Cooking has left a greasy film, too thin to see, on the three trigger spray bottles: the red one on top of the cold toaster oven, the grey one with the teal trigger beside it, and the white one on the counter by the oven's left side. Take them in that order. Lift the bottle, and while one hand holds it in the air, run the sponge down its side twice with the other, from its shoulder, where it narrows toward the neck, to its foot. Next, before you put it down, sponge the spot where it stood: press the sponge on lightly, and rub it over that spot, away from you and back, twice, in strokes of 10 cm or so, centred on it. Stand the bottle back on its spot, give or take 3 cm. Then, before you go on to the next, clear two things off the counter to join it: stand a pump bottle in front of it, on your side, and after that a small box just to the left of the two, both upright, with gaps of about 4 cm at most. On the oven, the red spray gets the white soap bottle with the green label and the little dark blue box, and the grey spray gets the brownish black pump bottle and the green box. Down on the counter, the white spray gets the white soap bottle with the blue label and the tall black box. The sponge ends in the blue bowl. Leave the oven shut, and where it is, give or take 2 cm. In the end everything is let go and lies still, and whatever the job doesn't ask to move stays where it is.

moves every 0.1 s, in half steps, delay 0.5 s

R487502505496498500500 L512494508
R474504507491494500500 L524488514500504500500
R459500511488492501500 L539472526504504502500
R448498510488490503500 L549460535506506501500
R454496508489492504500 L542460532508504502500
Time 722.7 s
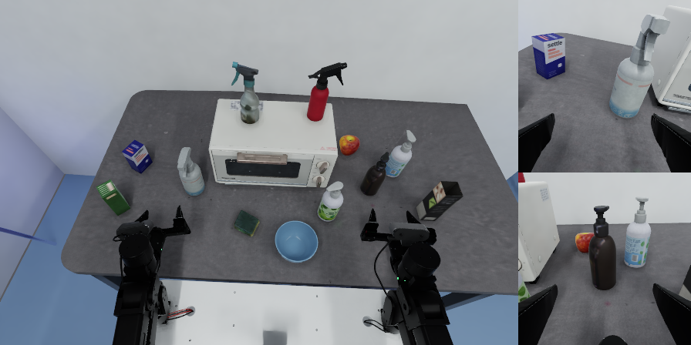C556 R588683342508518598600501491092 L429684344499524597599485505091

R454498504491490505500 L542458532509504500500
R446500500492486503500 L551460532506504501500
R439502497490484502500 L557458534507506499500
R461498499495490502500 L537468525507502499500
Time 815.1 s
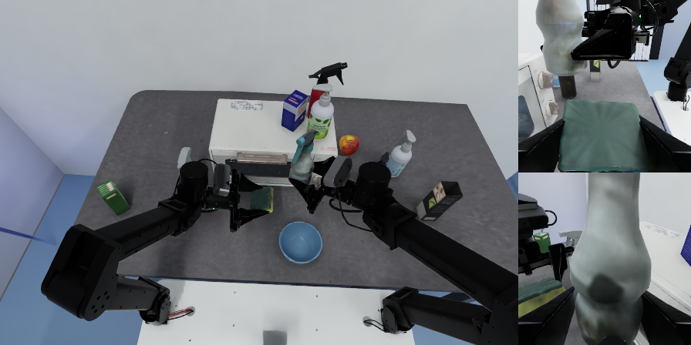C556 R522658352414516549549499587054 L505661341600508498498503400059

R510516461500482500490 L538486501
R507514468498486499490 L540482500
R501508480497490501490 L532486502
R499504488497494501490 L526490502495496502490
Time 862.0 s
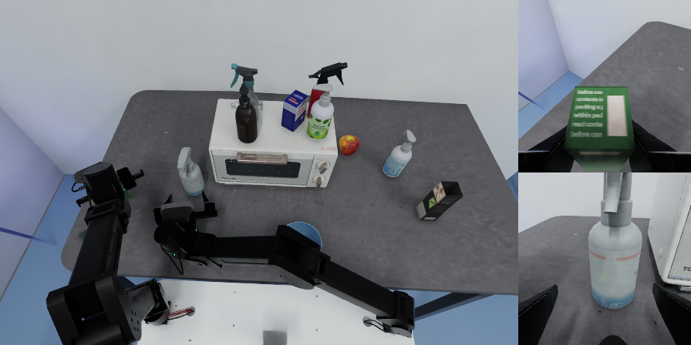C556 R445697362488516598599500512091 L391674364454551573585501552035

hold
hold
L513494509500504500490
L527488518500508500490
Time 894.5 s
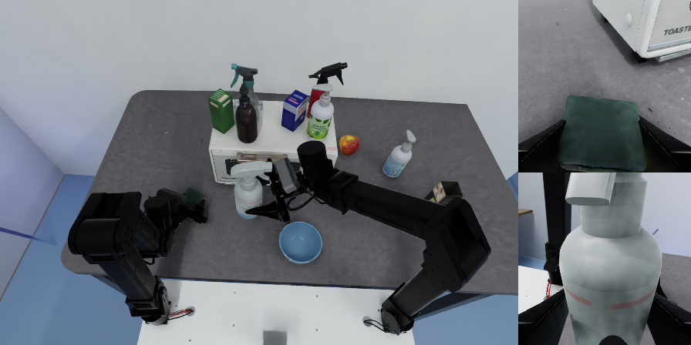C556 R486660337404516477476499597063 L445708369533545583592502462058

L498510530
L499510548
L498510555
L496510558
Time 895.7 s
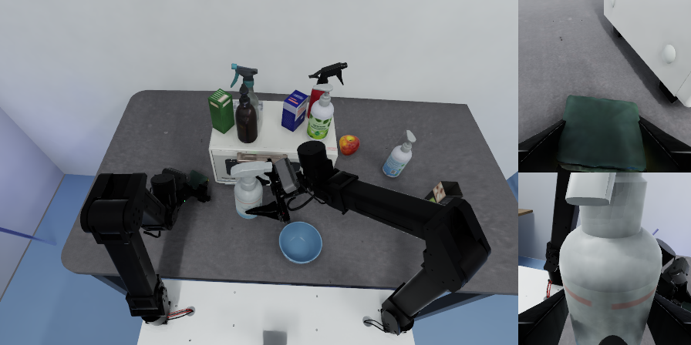C556 R486660336404516477476499597063 L446708390533546582592501462058

L497510434
L498512428
L500512427
L500512427
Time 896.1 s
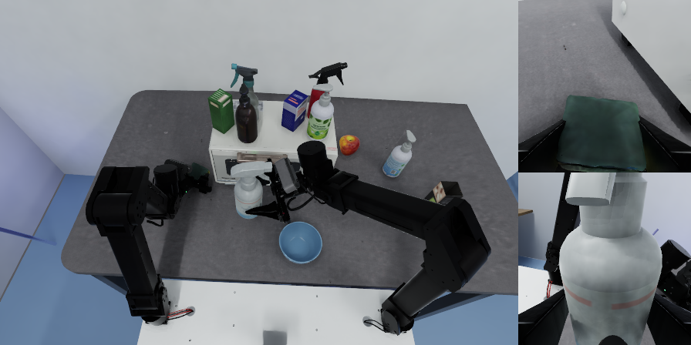C556 R486660336404516477476499597063 L445708392532546583593502463058

L499512428
L500512440
L501510452
L503512488
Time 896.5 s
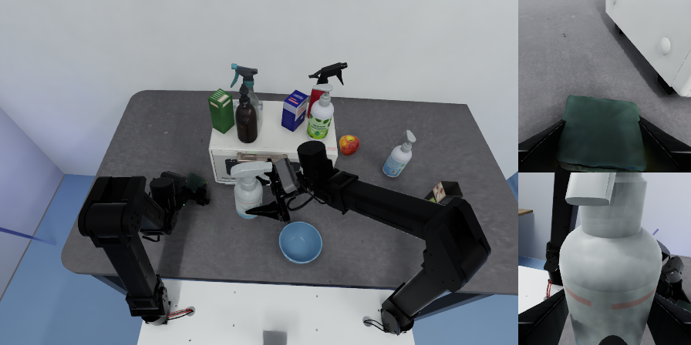C556 R486660336404516477476499597063 L445708380531546583593502464058

L505510522
L505510545
L501510552
L499510557
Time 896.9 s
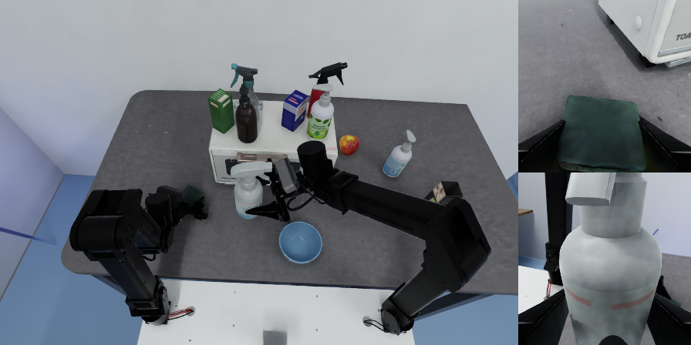C556 R486660336404516477476499597063 L444708370531545583593502464058

L498508559
L498508559
L499508557
L497508552
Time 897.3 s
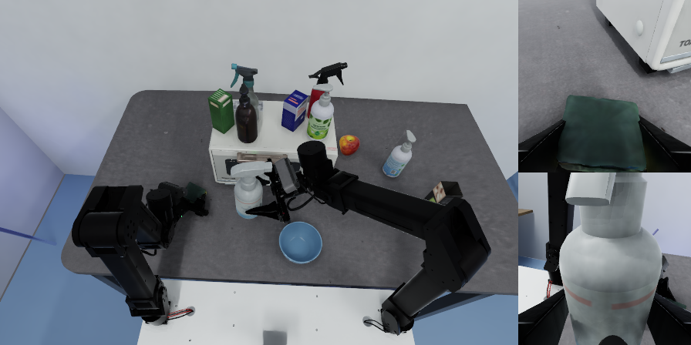C556 R486660336404516477476499597063 L446708377533546583592501462058

L498510546
L497510510
L496510476
L496510449
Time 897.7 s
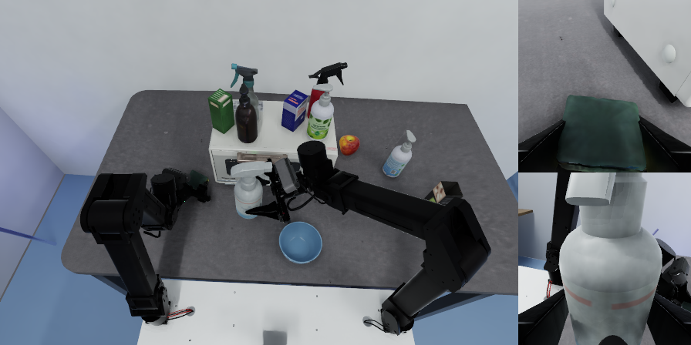C556 R486660336404516477476499597063 L446708390533546582592501462058

L497510434
L498512428
L498512426
L500512427
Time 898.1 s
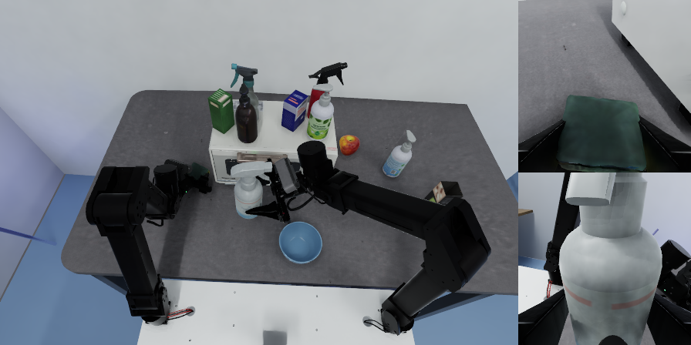C556 R486660336404516477476499597063 L446708393532546583593502463058

L501510429
L502512454
L501510465
L501512461
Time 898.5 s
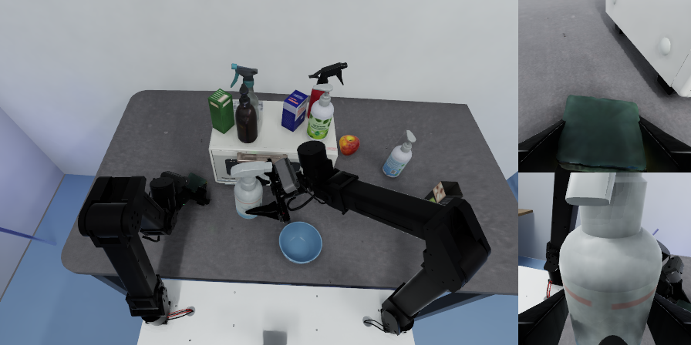C556 R486660336404516477476499597063 L445708380531546583593502464058

L503496470
L504480487
L504466495
L505450504
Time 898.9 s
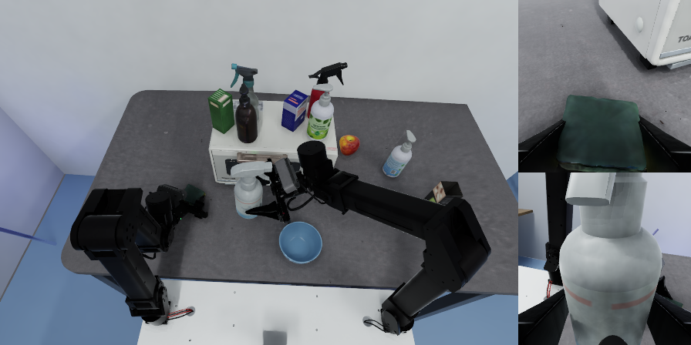C556 R486660336404516477476499597063 L444708371531545583593502464058

L505456512510504498490
L505472513510504498490
L505478513510504498490
L506474514512504499490
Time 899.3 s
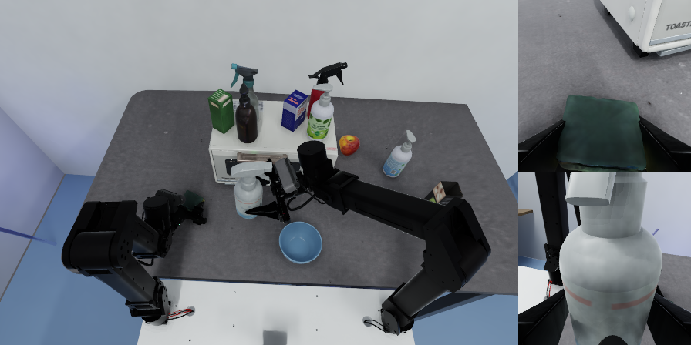C556 R486660336404516477476499597063 L444707366530551580593500464058

L506474516512504499490
L506474516512502499490
L505476513510502498490
L503484508507502499490
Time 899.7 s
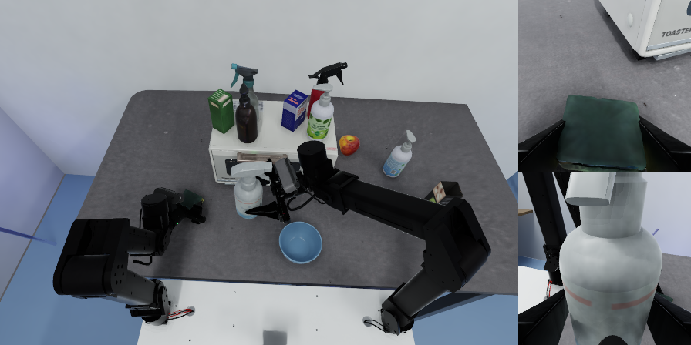C556 R486660336404516477476499597063 L444706366530552580593500464058

L502492505
L501496503
hold
hold
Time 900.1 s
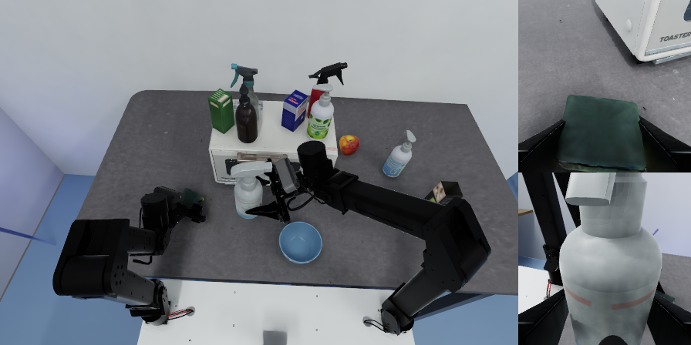C556 R486660336404516477476499597063 L444703367531549581593501463058

hold
R493504505500506500490
R487508509500512500490
R477516520500526500490
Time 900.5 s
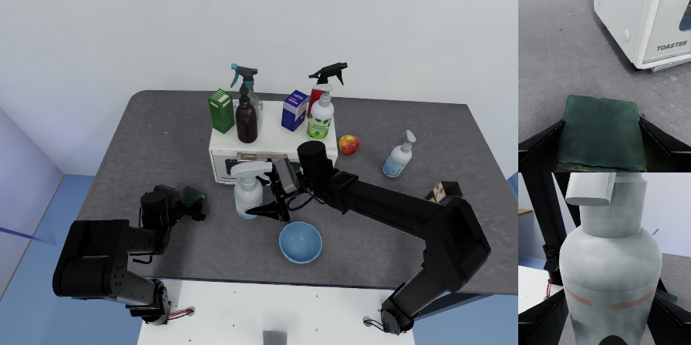C556 R486660336404516477476499597063 L445702368532548582593502463058

R469520527500534500490
R462522537499542502490
R458520540499546502490
R457520542499548502490
R458518544501548503490
R461518548500550504490
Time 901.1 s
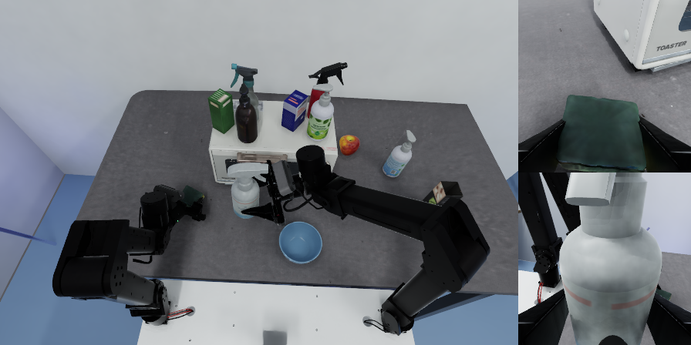C556 R482663339402517491491499600063 L445702368532548582593502463058

R462518550500550504490
R461516552502550505490 L487496496500496500490
R459510556504550506490 L475494492
R459508556504550506490 L463492484498492499490
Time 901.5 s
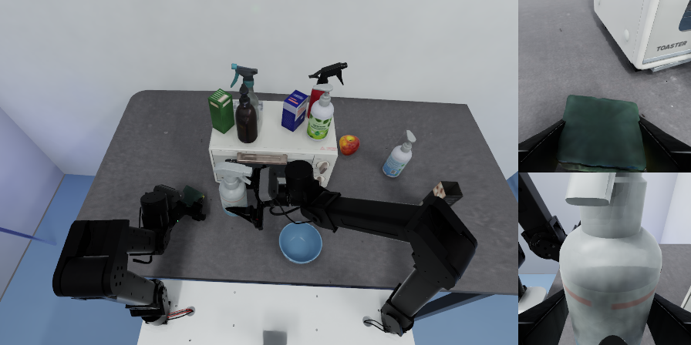C556 R475668345403518514514500599063 L445702368532548582593502463058

R461508557503550508490 L461492479496492498490
R466510552503548508490 L450490475496492500490
R471510546501544507490 L440488473496490500490
R480504537502536505490 L451492474496492500490
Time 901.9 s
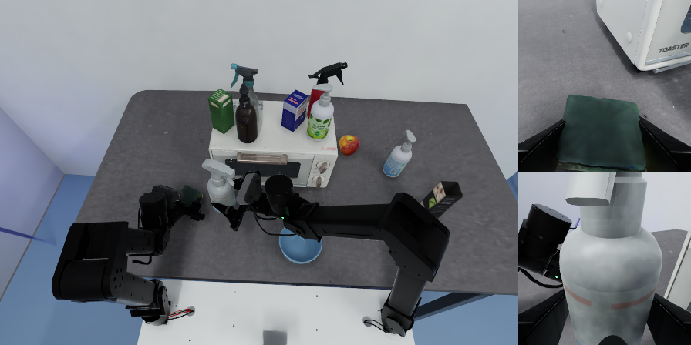C556 R467675352411519540541499591063 L442701367530547583594502465058

R482502531502534505490 L451490474496492498490
R482506531502534505490 L444486473498490499490
R481512529500534504490 L438482472498490499490
R491508522501526503490 L461488479
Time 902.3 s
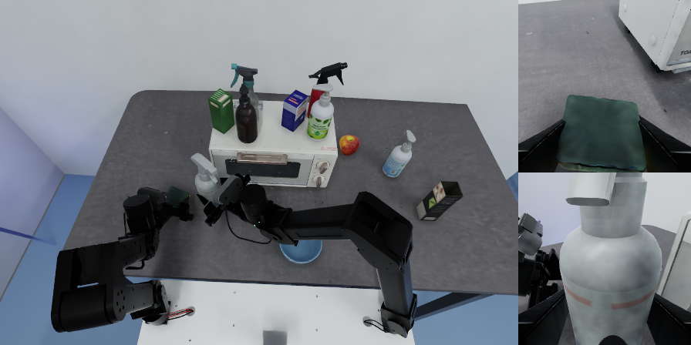C556 R459680360424518562563499578063 L431697364523547586596502473058

R495506524501526503490 L463488480498496499490
R490506529500530504490 L450484475498492499490
R486512529500534504490 L439478475498488499490
R493510519501526503490 L464486482
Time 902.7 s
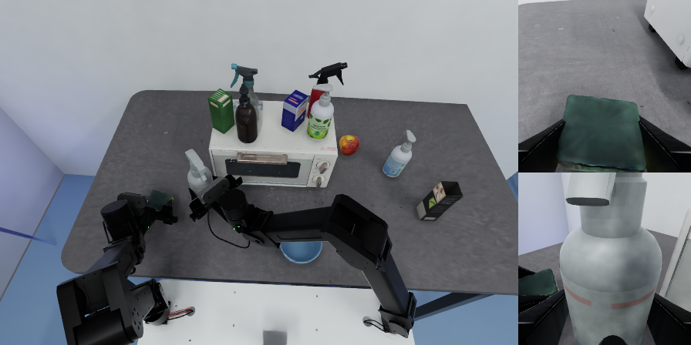C556 R454682364435517574575499566063 L419694359515547587598502482058

R496512522501530503490 L465488481499496497490
R491510536501538503490 L450482475501492498490
R497510530501534503490 L456484481501494498490
R499518529500534500490 L471488486499496497490
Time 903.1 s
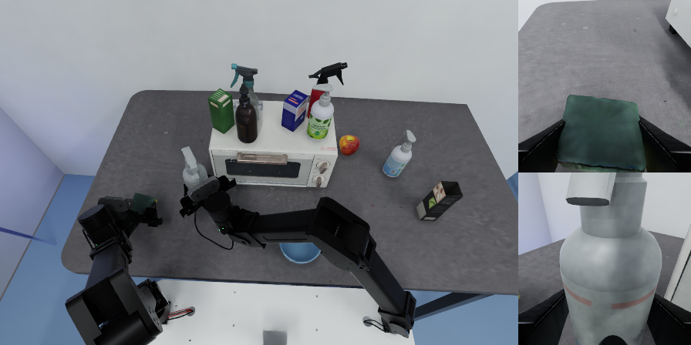C556 R450685368446517583584499555063 L409691354508547588599503489058

R497518534499538502490 L474490485499496497490
R497524534499538502490 L483492489
R502532532500538500490 L499496497
R506540523501530498490 L504498500
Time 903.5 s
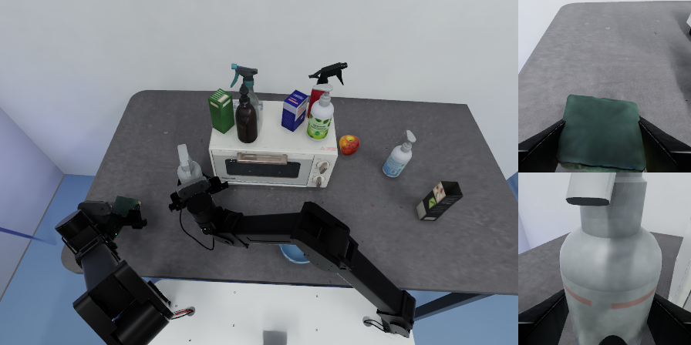C556 R447687373460517590591499541063 L399688351502547588600503496058

R511540514501524498490 L504498500
R511532510500518500490 L504498500
R512524508502516501490 L504498500
R513512506504514502490
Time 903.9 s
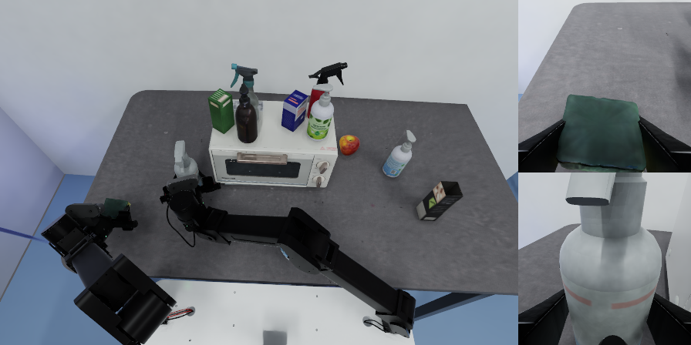C556 R443691379477516596597501523063 L396687349500548588600502499058

R513512504502512501490
R514512503502510501490
R513514502502508501490
R513516502504508502490
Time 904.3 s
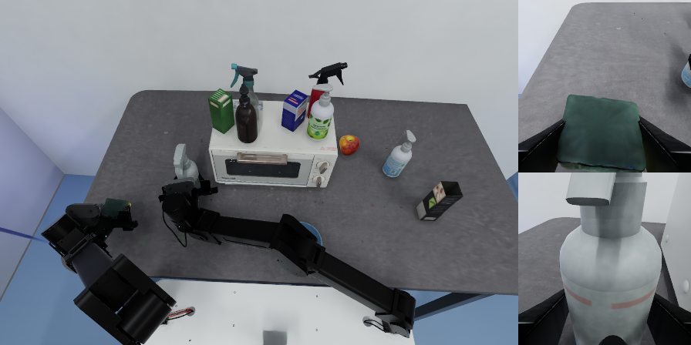C556 R443698381484517597599499516063 L396687349501548588600502498058

R513520502502508501490
R513518502503508499490
R513510502503508499490
R513506502503508499490
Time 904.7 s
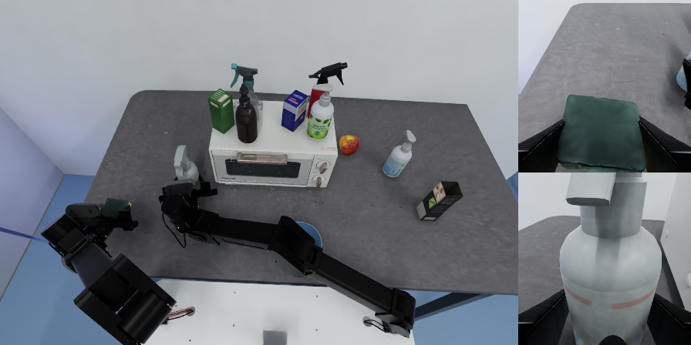C556 R443699381485517597599500515063 L396687349501548588600501498058

R514508503503508499490
R514506503503508499490
R513506502501508498490
R511508501501508498490
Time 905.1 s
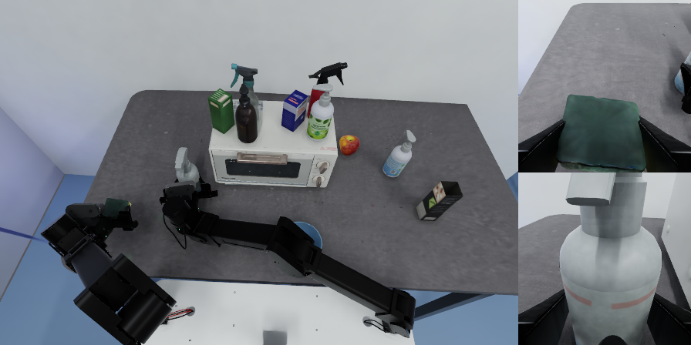C556 R443701381485517597599500515063 L396687349501548588600501498058

R508508502
R504506500
R503506499
R503506499
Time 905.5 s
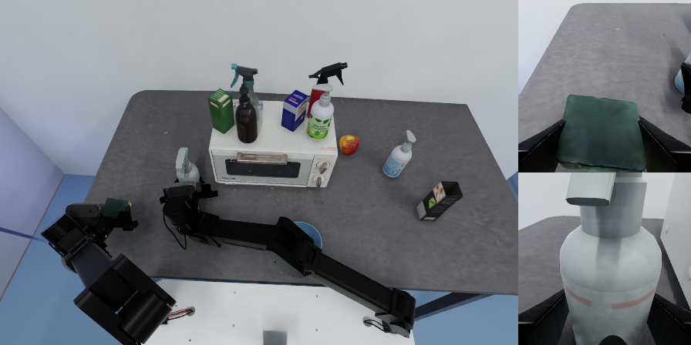C556 R444701381487516598599501513063 L396687349501548588600501498058

R502506501
R500506500
R500506500
R500506500
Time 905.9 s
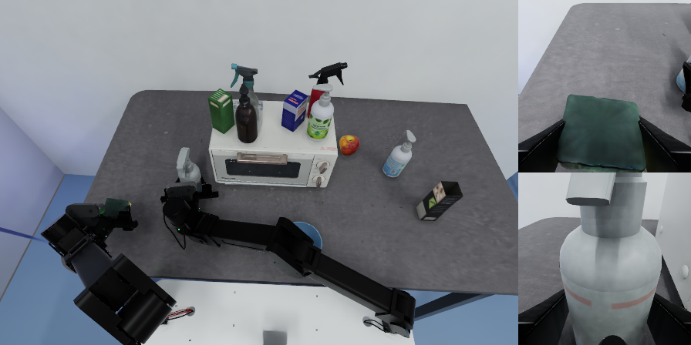C556 R444701381489515598599501511063 L396687349501548588600501498058

R500504500
R500504500
R500504500
R500504500
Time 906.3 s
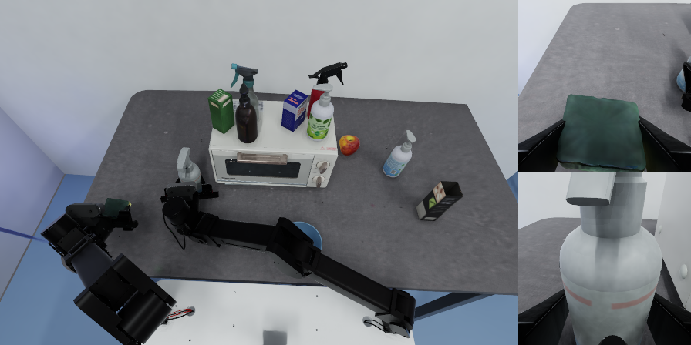C556 R444701381489515598599501511063 L396687349501548588600501498058

R501504498
R501504498
R500504500
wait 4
R500504500499498497517
R500502500499498497517
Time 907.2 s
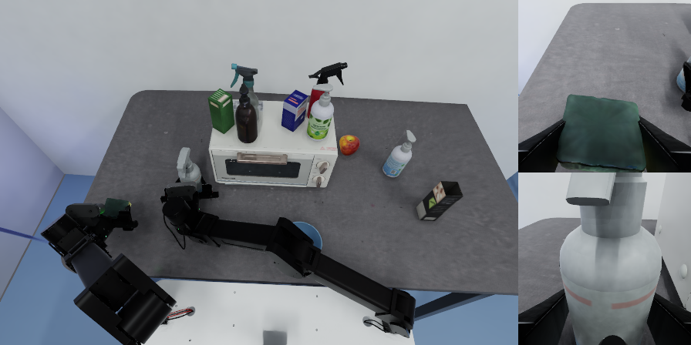C556 R444701381489515598599501511063 L396687349501548588600501498058

R498502499500498500514
R496484500502500505500
R495482502504500506500
R496486503
R499490502
R502492483
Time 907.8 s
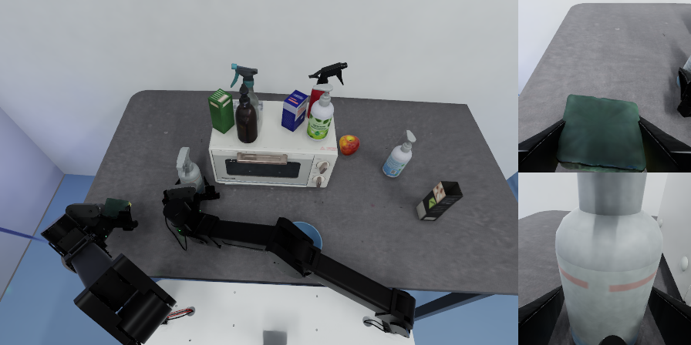C556 R445704381489517598599498512079 L396687349501548588600501498058

R502492468
R503482448
R506474438
R515476447500502504500
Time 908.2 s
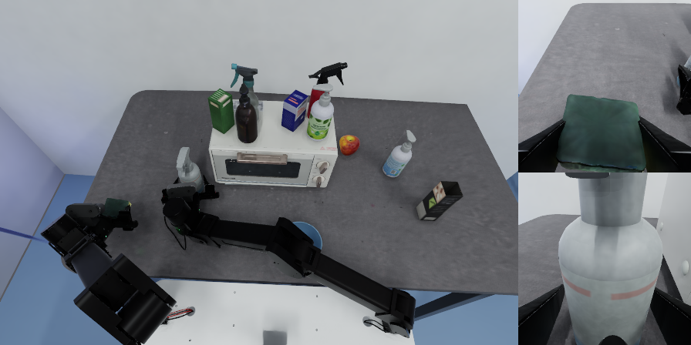C556 R444702381489516598599500512079 L396687349501548588600501498058

R524478460498500504500
R536480473
R539478479498500504500
R548474479497498505500 L517498497497504501490
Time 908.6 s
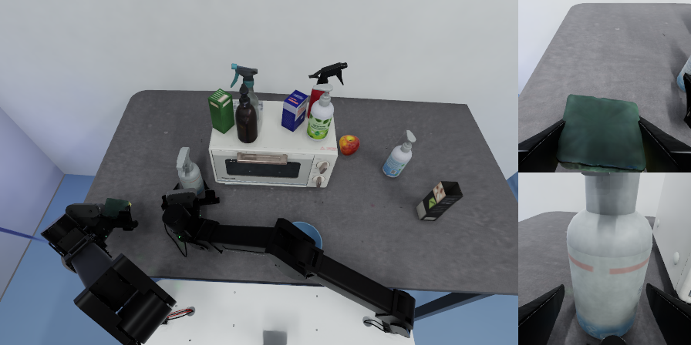C556 R445702373488517598599498513079 L396687349501548588600501498058

R555472478496496505500 L531498495496508500490
R562472482496496505500 L549502491491512500490
R567474486496496505500 L557504488488514501490
R567476490496498505500 L560504487487514500490
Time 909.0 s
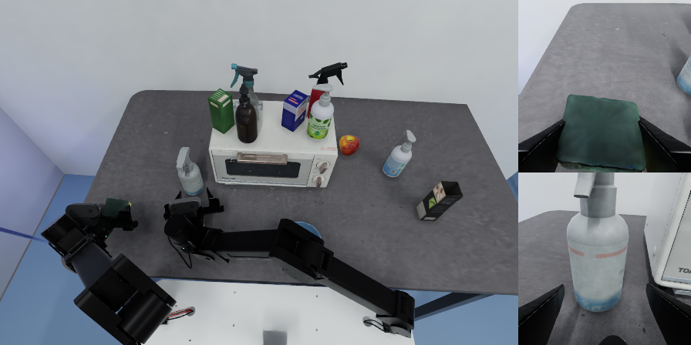C556 R453699366487519597599497514079 L397687349502548588600502497058

R567476495496498505500 L565506485485514499490
R569476496 L571504483484516501490
R571478497496500503500 L571502483486516502490
R544482497 L544504488488508501490
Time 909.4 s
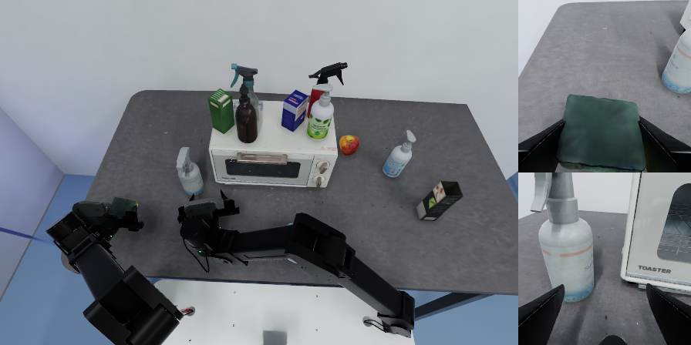C556 R464695362485522596599497516079 L405685348508550586599502489058

R543484499498502504500 L544504488488508501490
R559488498496502503500 L557500488488512503490
R573482500 L570498485488516503490
R547484503498502504500 L541502489490506502490
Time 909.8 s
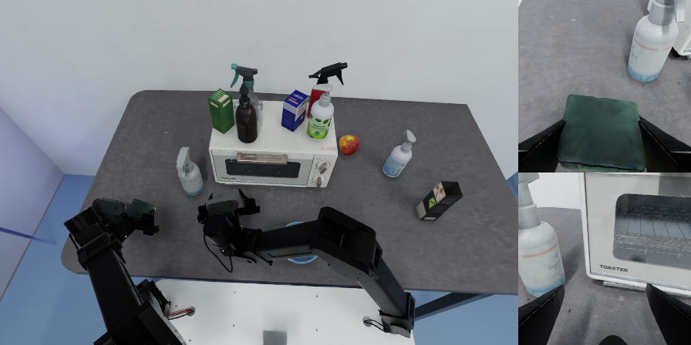C556 R479691362485524596599498516079 L420685346519558580597502476058

R546486502499504502506 L538500490490506502490
R560490500497504501506 L554498489489510504490
R577488502499506502500 L569496487489514504490
R548490501 L540500491492504503490
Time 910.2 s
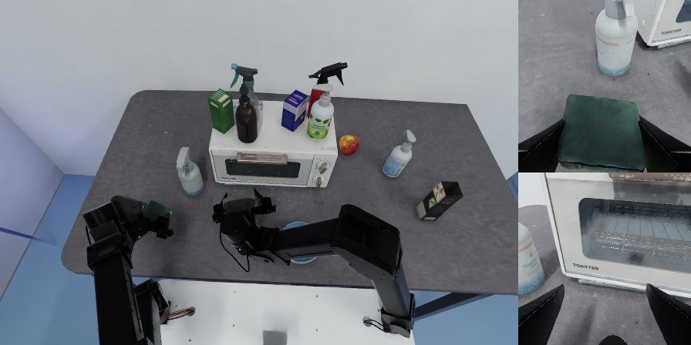C556 R490690361486526595599499515079 L431685344525562574594502466058

R545488500501504503500 L537498492492504503490
R560490500499506502500 L554496491490510506490
R576488504499510502500 L565496490488512505490
R548492501 L538500494491504505490
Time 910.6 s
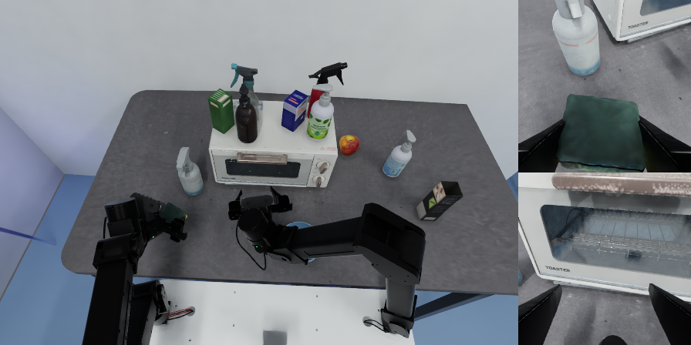C556 R502688362489527596599499511084 L443685342532568566590502456058

R547494499501504503500 L538500494494504504490
R562496497500506500500 L553498492493510505490
R576492499502508501500 L567496490490514506490
R547492499 L541496498493506505490
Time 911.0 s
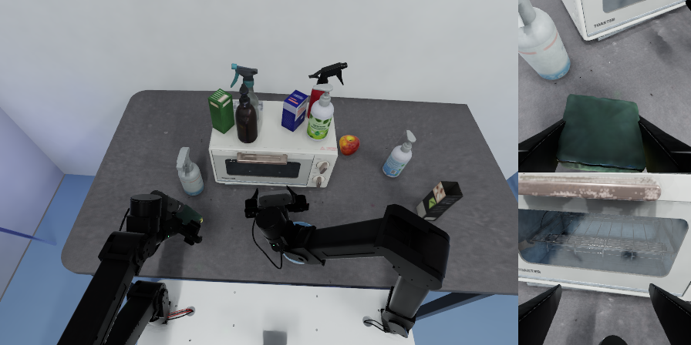C556 R513687362493528596600499507084 L454684340536572559585501447058

R547494499502504501500 L539498497495504506490
R560496496501506503500 L555498493494510508490
R577496498502508501500 L568496489492514507490
R547496499 L540496495496506505490
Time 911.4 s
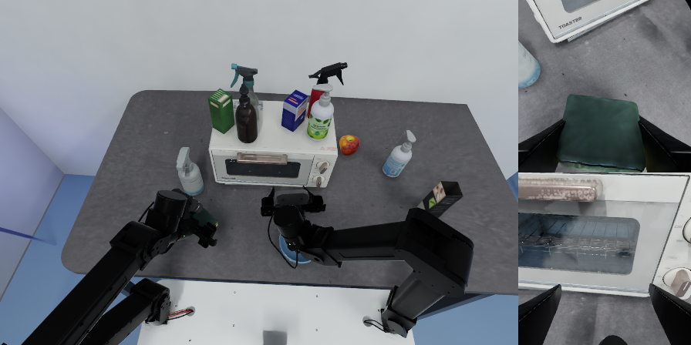C556 R526686362498528596600499502084 L466684337539577550579500439058

R545496500504504502506 L540498495496506507490
R558498500504506502506 L555498493496510509490
R575496501504510502500 L569498491494514508490
R547494501502506501500 L542500496496508507490
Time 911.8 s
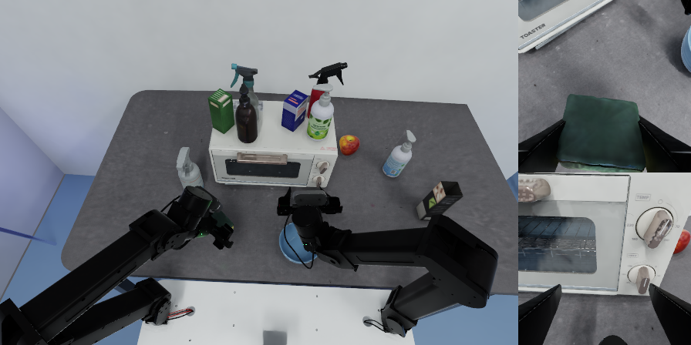C556 R536687361502528596600499498084 L476684336540581543573500432058

R546498502502506501500 L542500496496508507490
R560502505502508501500 L555500493496510509490
R574502507502512501500 L569500491496514509490
R545496504504506502500 L542500496496508507490
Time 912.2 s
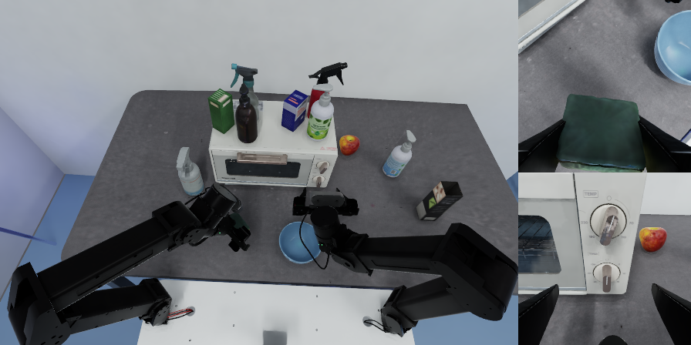C556 R548687361507527596600499493090 L487683334540584536567500426058

R544496510504506502500 L542500496496508507490
R556498517502510501500 L555502493496510509490
R570500521502514501500 L570504490495514511490
R543498512504508502500 L541504493498508508490
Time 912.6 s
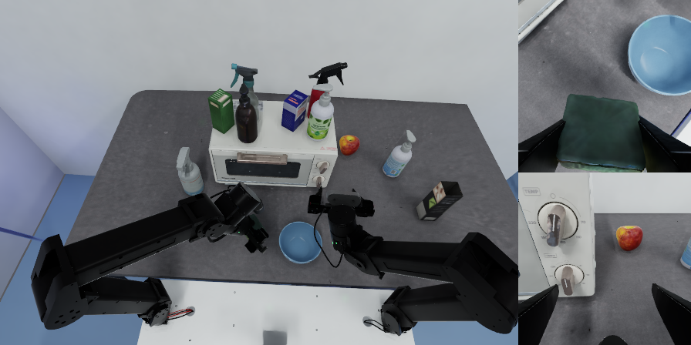C556 R561688362514527595599499486090 L499683332539588528559499419058

R540498518504510502500 L541506493498508508490
R553500528502514501500 L553508492497510510490
R566498534503518499500 L566512492497514512490
R540494524504510500500 L538510494497510510490
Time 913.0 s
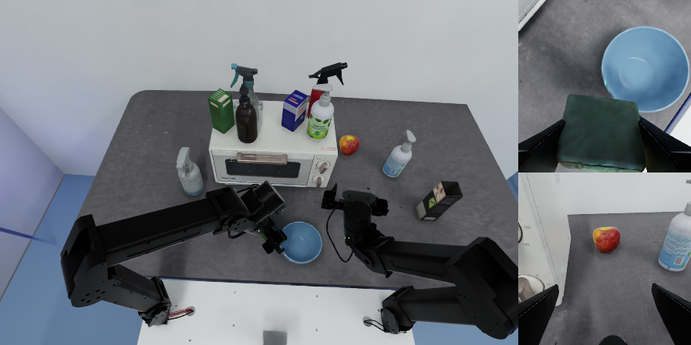C556 R571689365521527594598499478090 L509683331537590523553500415058

R539494526504510500500 L527518495498506508490
R549496535504514502500 L529524494498506508490
R563496540504518502500 L538532494498508508490
R539494526504510502500 L523522498500506504490
